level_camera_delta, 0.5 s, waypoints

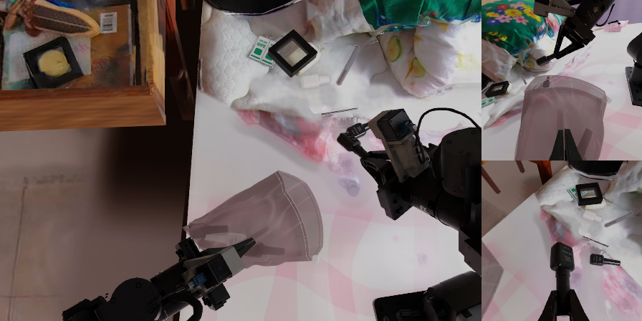R 197 660 200, -47 67 57, 79 4 61, 13. L 9 665 75, 84 16 52, 50 14 -85, 3. Camera 815, 0 96 29, 100 0 0

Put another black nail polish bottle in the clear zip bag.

R489478477511448500487 L500500500500500500497
